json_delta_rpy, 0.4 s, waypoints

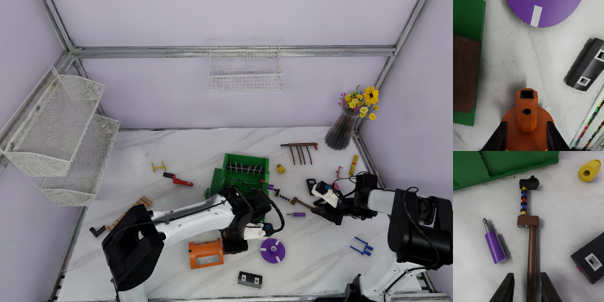R 319 -274 31, 36 63 -68, 86 -50 0, 25. L 176 31 81, 0 0 -100, -99 -13 0, 41. Camera -116 60 878, 64 -2 -77, -2 -100 0

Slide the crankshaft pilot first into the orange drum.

{"right": {"position": {"x": 12.5, "y": 10.7, "z": -13.0}, "rotation": {"roll": 1.3, "pitch": -0.1, "yaw": -3.7}, "grip": 0.27}, "left": {"rotation": {"roll": -0.1, "pitch": 0.0, "yaw": 0.0}}}
